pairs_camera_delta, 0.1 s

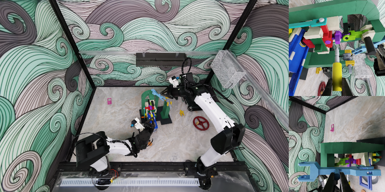R 119 -16 779, -74 8 67, 64 41 66, 10. L 51 158 792, 35 -66 66, 15 -66 -74, 15. Camera 887, 0 -64 -76

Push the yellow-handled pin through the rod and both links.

R: position x=+0 y=+0 z=+0 rotation rx=+0.0 ry=+0.1 rz=+0.0 grip=-10 | L: position x=+5 y=-18 z=-10 rotation rx=+1.7 ry=+4.4 rz=-5.7 grip=-15
